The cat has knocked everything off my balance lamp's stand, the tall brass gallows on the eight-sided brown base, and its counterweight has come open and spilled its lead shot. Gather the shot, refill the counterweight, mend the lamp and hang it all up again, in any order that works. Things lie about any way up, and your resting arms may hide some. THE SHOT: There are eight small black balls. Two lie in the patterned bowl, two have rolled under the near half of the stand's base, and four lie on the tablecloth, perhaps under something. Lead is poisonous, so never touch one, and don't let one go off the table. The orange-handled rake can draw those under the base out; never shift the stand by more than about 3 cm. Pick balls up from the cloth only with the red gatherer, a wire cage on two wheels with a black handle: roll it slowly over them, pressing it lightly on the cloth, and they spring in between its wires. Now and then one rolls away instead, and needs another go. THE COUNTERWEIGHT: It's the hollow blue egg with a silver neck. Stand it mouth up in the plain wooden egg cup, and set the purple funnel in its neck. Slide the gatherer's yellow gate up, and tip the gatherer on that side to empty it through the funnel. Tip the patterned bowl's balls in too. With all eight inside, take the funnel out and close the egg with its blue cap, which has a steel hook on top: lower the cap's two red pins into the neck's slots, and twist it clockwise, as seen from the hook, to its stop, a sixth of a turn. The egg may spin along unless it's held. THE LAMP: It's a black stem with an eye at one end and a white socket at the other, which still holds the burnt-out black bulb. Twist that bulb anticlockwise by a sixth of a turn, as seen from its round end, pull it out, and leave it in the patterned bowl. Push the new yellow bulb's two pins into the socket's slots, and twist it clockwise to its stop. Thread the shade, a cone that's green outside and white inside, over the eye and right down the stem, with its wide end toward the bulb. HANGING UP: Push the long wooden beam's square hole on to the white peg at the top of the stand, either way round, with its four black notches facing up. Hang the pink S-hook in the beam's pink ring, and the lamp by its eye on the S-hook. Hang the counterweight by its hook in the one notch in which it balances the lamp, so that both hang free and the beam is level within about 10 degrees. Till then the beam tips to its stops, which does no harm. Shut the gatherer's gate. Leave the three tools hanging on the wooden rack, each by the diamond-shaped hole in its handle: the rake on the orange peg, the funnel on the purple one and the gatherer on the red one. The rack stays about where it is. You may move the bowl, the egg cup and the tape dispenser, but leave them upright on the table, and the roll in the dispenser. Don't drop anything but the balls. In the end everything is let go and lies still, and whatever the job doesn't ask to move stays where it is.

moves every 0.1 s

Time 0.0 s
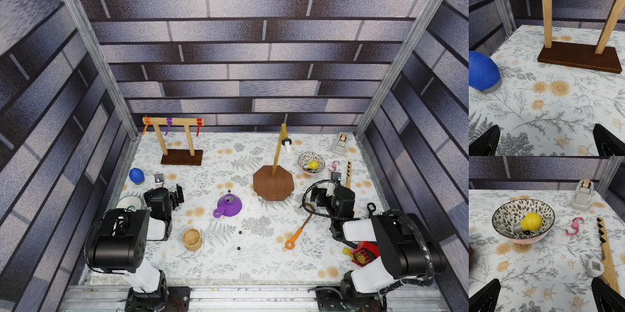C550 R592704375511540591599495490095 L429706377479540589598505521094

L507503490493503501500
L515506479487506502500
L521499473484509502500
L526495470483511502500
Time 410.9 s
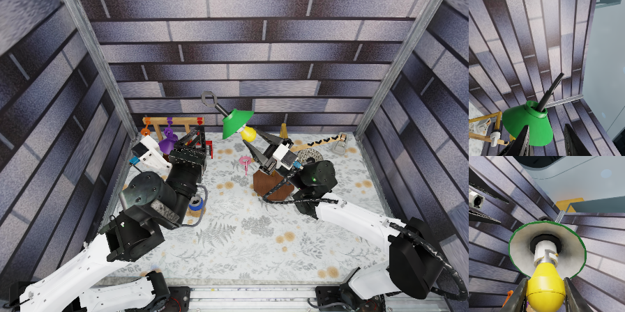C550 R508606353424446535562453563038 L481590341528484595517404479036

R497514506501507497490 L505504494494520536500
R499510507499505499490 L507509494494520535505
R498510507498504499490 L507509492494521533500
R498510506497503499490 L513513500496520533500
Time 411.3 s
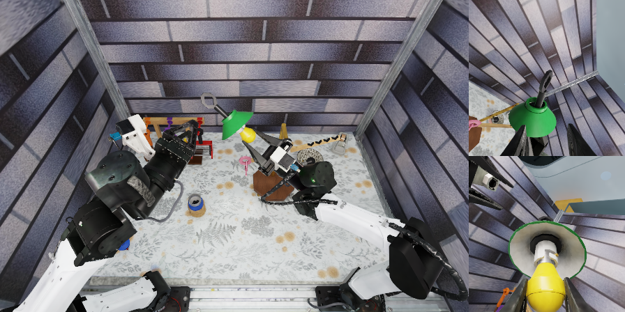C550 R508606353424446536563451560038 L477587340543497590541412477042

R498510506497502499490 L517513505497520532500
R498510505497502499490 L520516514498516526500
R498508504 L519516520498512521500
R498506503 L517512518500508513500
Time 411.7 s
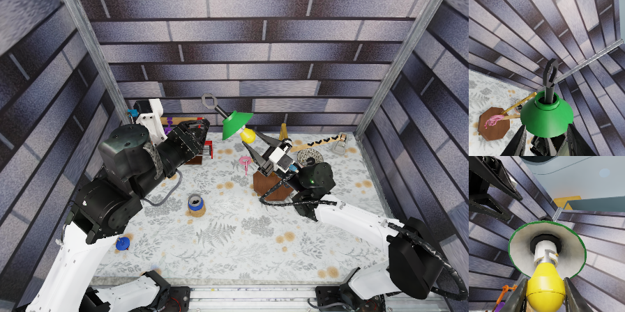C550 R508608354425446538565452559038 L483592347552513584560424475042

R498504503 L514502515502505507500
R498504502 L508496508503504502500
R498504502 L501487500505502499500
R498504502 L497485498505501498500
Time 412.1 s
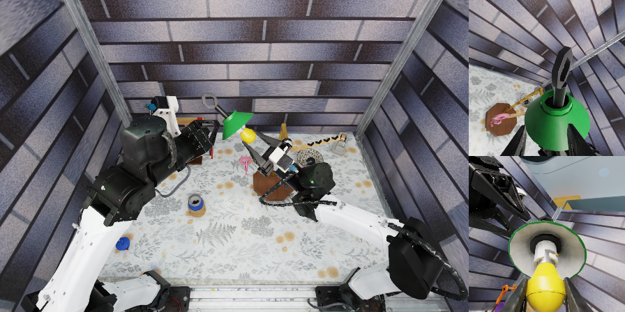C550 R508608354425446539565452559038 L487597351555519581563427475042

R498504502 L497485498505500498500
R498504502 L497485499505500498500
R498504502 L497485499505500498500
R498503501 L497485499505499498500
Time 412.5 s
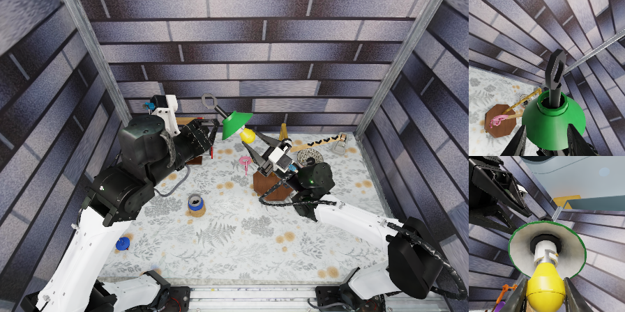C550 R508608354425447539565452559038 L487595351555517582563427473042

R499502501 L498489499504500498500
L498494499
L499498500
hold
